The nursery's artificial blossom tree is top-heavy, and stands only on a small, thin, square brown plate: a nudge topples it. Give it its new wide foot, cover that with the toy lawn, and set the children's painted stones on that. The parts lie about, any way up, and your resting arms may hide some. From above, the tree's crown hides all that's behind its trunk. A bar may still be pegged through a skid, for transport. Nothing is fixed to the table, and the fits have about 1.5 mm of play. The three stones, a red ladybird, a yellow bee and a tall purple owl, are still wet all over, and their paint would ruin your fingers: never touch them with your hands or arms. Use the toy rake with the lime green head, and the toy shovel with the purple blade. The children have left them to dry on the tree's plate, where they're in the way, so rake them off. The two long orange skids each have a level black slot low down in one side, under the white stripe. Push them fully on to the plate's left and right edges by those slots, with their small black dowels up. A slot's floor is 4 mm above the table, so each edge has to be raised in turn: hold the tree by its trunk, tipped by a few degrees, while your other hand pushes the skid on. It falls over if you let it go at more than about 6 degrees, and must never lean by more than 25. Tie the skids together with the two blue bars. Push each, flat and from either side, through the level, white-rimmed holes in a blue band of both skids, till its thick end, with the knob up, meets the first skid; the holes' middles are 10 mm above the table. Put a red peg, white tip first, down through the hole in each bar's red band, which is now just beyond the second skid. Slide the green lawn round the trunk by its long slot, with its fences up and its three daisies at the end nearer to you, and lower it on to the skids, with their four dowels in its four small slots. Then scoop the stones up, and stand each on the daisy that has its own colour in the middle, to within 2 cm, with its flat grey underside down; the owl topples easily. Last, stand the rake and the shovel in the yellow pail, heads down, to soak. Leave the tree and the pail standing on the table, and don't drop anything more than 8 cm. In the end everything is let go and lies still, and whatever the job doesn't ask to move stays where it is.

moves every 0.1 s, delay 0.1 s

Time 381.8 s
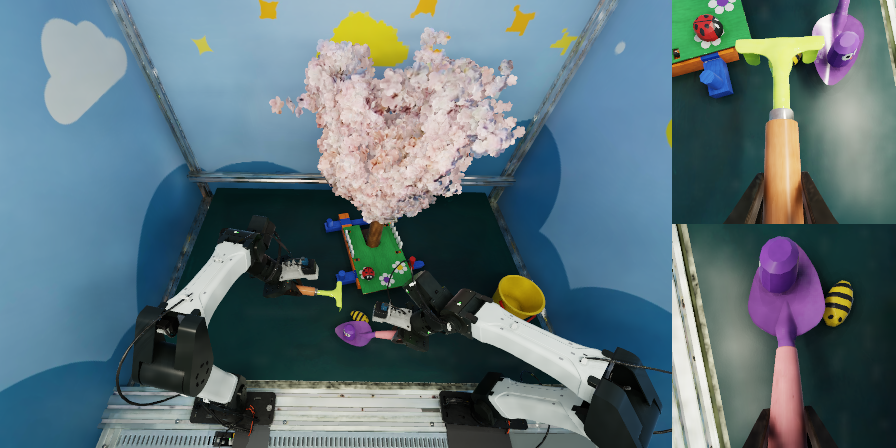C550 R539692319456589506523505597022 L480680345559581499498500400022

R503474496504496509490 L531500520501485495490
R510481491504496508490 L534501521501484495490
R516484486504495508490 L541502521502484494490
R512488487503495507490 L530502521503486496490
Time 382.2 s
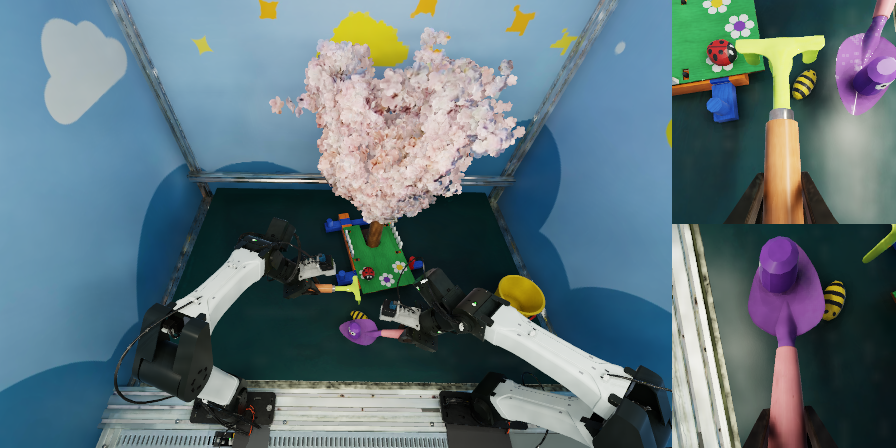C550 R543687317453588507523504597022 L492681346563578503508498400022

R517493483502494506490 L528502525503485497490
R522494480501494505490 L529503528503484497490
R519493482502494506490 L526505524503486498490
R521492480502493506490 L514507521502489500490
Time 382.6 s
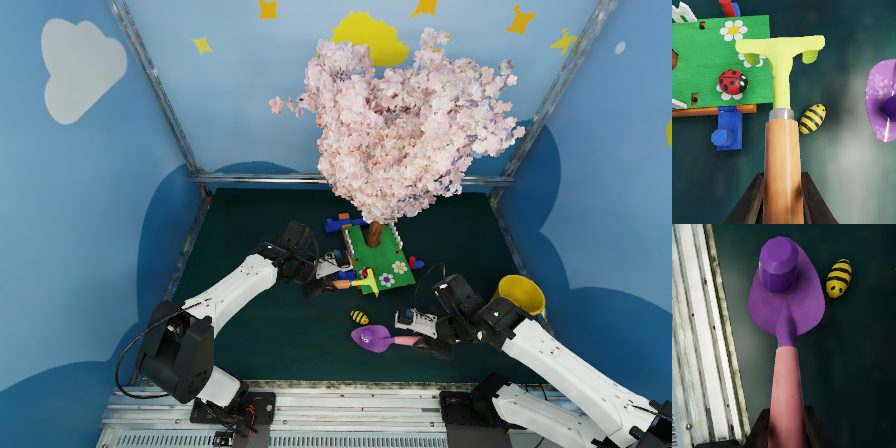C550 R551686313453588507523504597022 L503680349566574510517497402022

R524494477502492506490 L503505519503491501490
R520495480501493505490 L498504517503493502490
R523495484501491505490 L498505514503495502490
R527495489501489505490 L497506513503496503490
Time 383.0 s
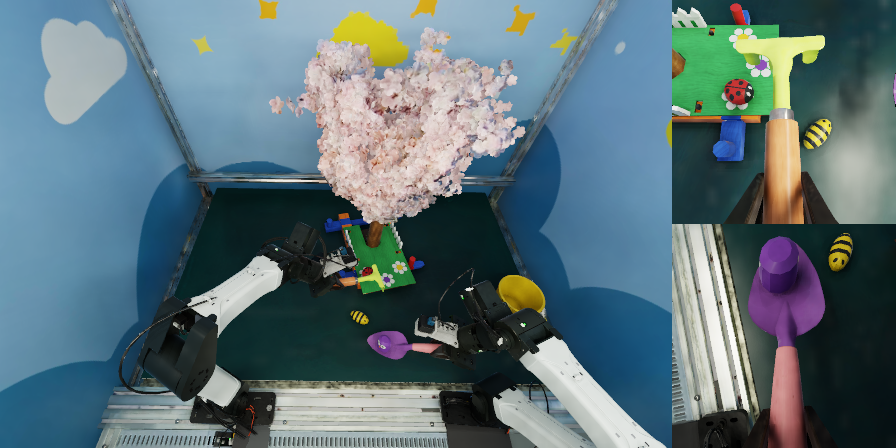C550 R561686308453588508523503597022 L505681351567573513523496403022

R522495494502490506490 L497506512503497503490
R520492500504486507490 L497505510503497502490
R519490508506483507490 L498503507502498501490
R513489510507487507490 L499500505
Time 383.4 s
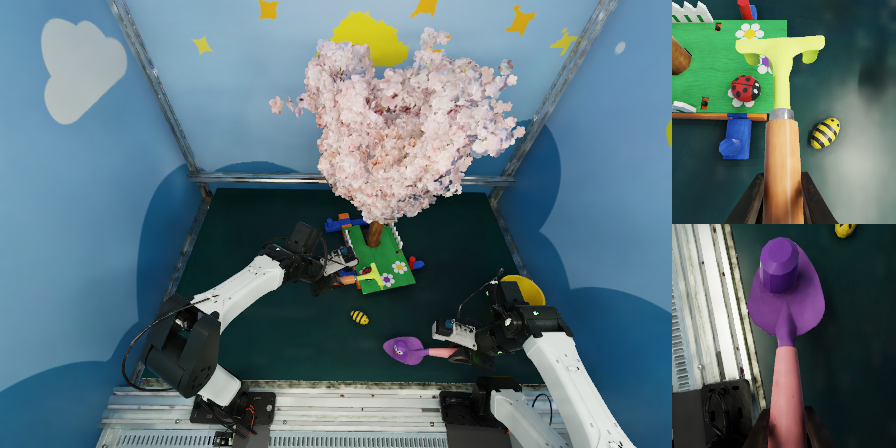C550 R572687307453588503523508597022 L505682353565574516525498403022

R510490520509486506490 L499500502
R510490526509487506490
R509489527508491505490
R508492533507493505490
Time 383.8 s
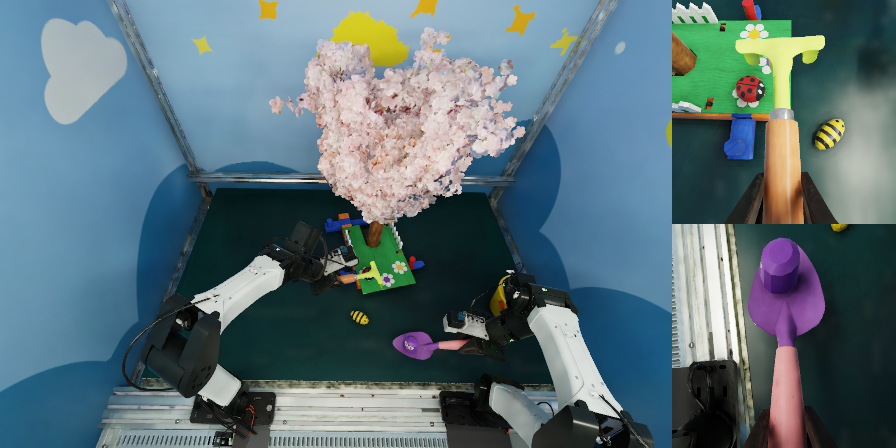C550 R578686312451587499514509599022 L505682353565574517526500403022

R506493538508493504490
R505491535509495503490
R503492541509496503490
R500493543508497503490
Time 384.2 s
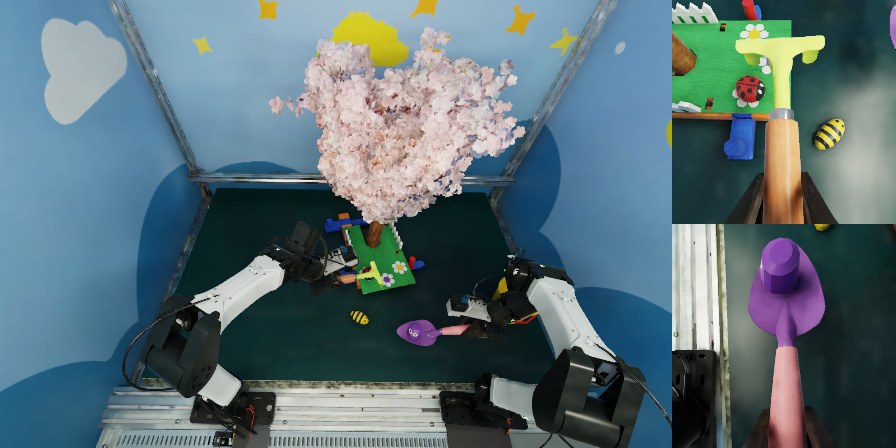C550 R581687321450586495509511599022 L505682353565574517526500403022

R499493538507498503490
R495493541507498503490
R491492542506499504490
R491492538506499504490
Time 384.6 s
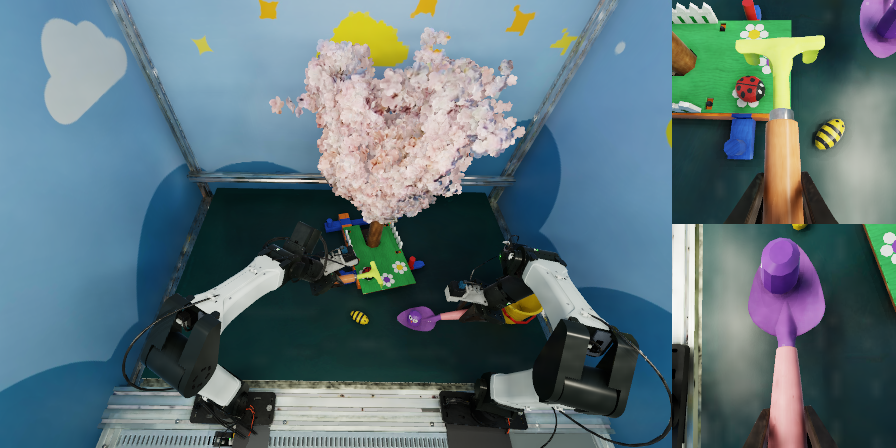C550 R582687332450587495506509599022 L505682353565574517526500403022

R490492540505500504490
R489491542505501505490
R489491538505501505490
R489492540505501505490
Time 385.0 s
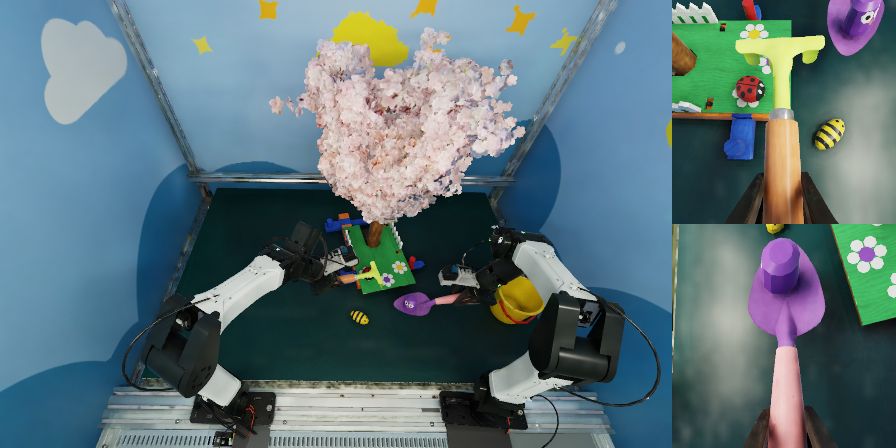C550 R581687344451587495504508600022 L505682353565574517526500403022

R488491541504501505490
R488490537504500505490
R488491537504500505490
R488490533503500506490
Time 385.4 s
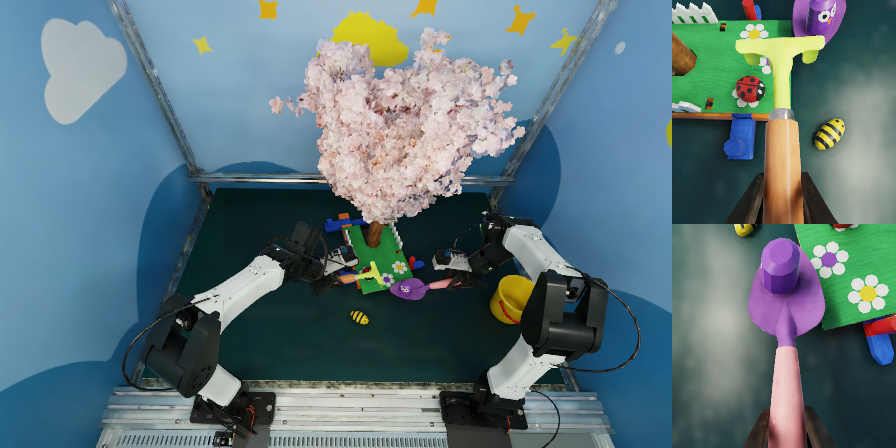C550 R580688355452588496503506600022 L505682353565574517526500403022

R488490534503500506490
R489491522502501506490
R488496512501501505490
R487500508501501504490
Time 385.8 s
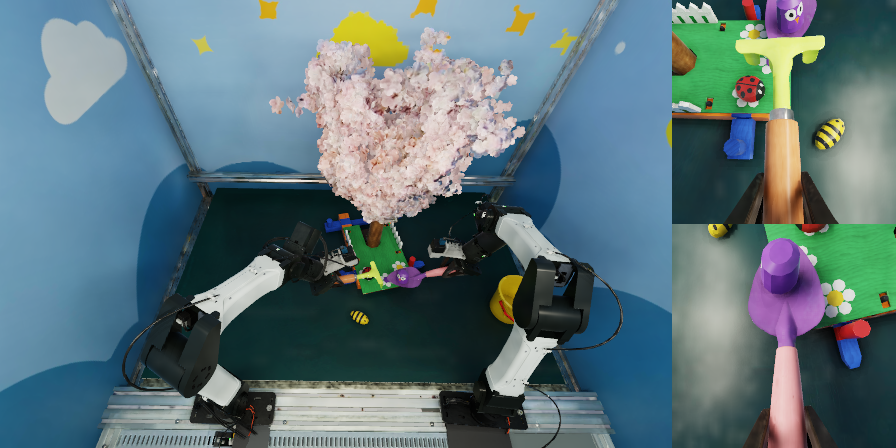C550 R579688364452588497502505600022 L505682353565574517526499403022

R487503509502501503490
R489504511503501502490
R492502509503501503490
R494503507502501501490
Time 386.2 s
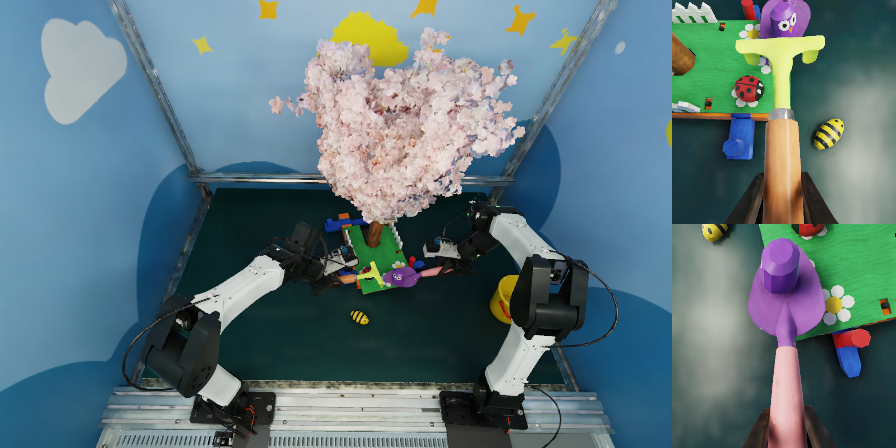C550 R576689365452588497502505600022 L505682353565574517526499403022

R494505504501501500490
R493507503501500499490
R493508503501500498490
R494506503
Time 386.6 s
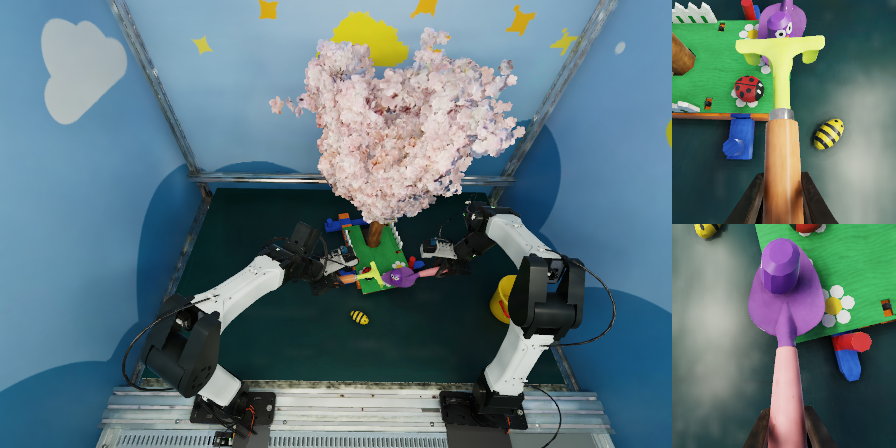C550 R575691366454589496502505600022 L505682353565574517526499403022

R496504504
R497501503
R498500503
R497499503
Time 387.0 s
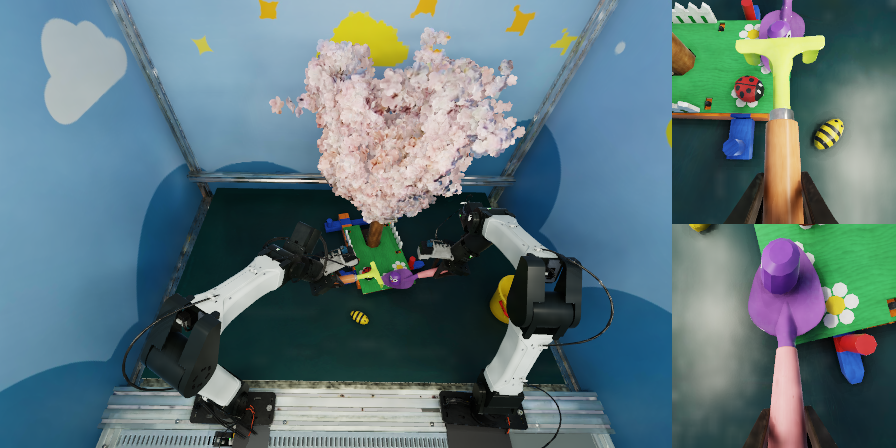C550 R574693366457590496502505600022 L505682353565574517526499403022

R497499502
R497498502
R497499501
R497498501
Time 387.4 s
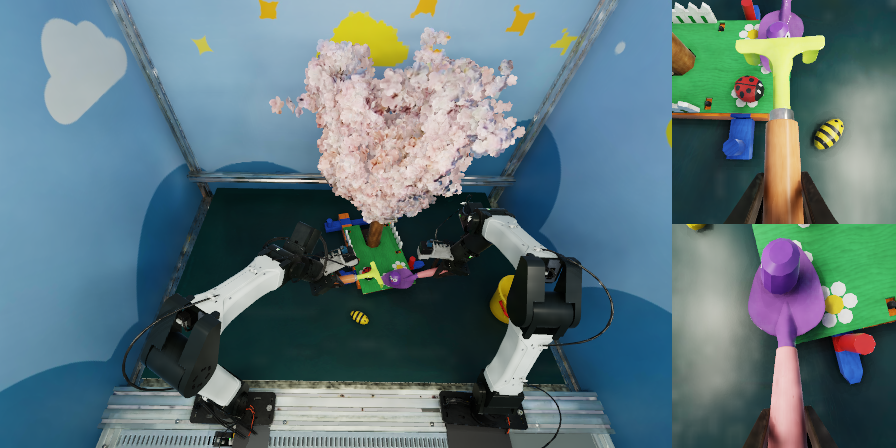C550 R575693366457590497503505600022 L505682353565574517526499403022

R497498501
R497497501
R498498500
R499498500
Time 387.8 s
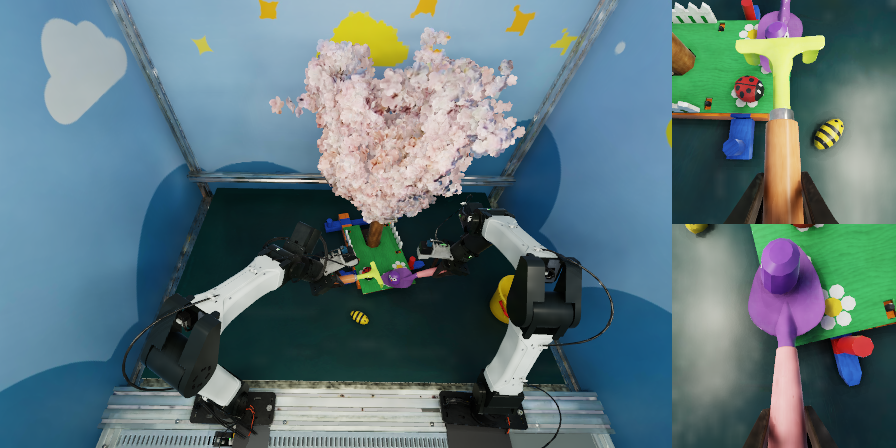C550 R574693367455589497503504600022 L505682353565574517526499403022

hold
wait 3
R500499502501500497490
R499499504501500495490
R498499506501500493490 L512499503500500501490
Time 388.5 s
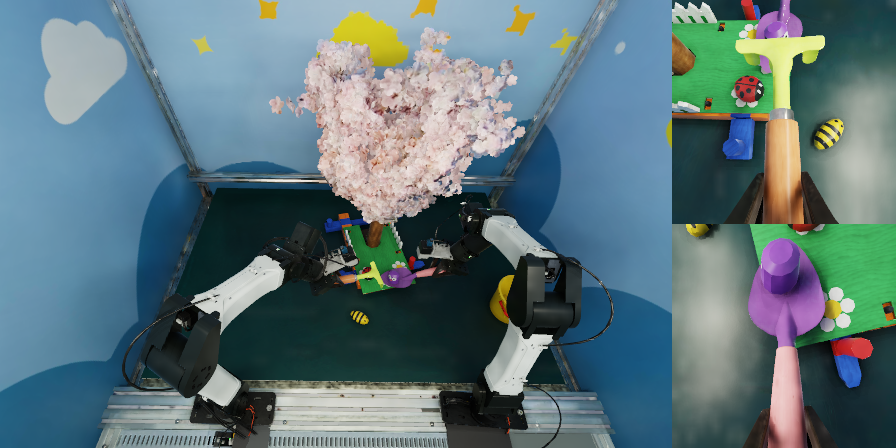C550 R573693366455589497503505600022 L505682353565574517526499403022

R500499508502500491490 L523498506
R503499508502501492490 L533496511500500502490
R506501506501501493490 L537495513
R506501505501501495490 L537493515501498503490
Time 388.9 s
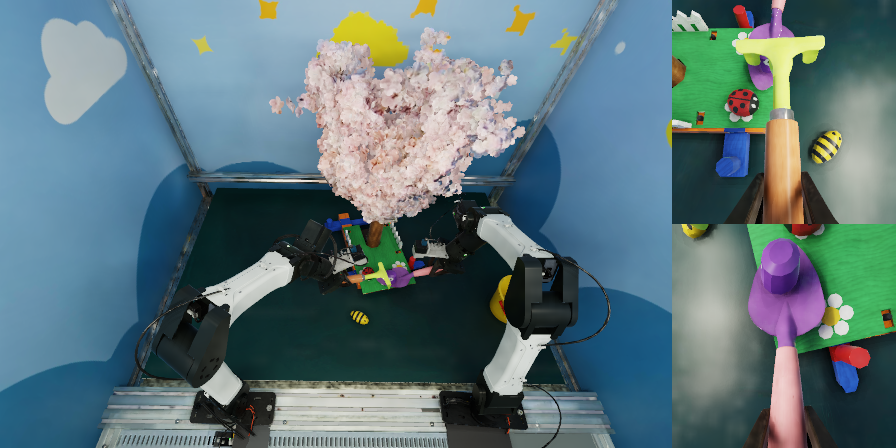C550 R571692367458591497503504600022 L512682354565575514523498403022

R506501505502500495490 L535495515501497503490
R505501505502500496490 L529500513500497503490
R504501505501500497490 L522505510500496503490
R503501504 L510513507500496503490
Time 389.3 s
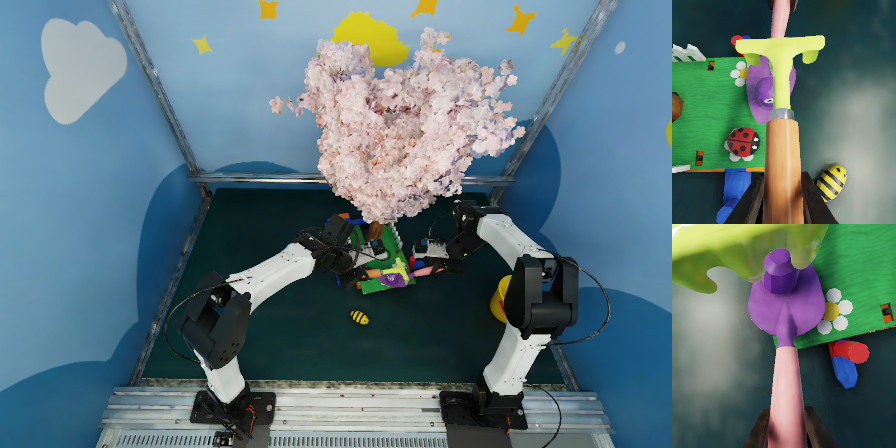C550 R572692368460592498503504600022 L524681357565575513522498402022

R503501503 L504517506501497503490
R501502500 L501518506502497502490
R501502499 L501522505502497501490
R501503499 L500519504502498501490
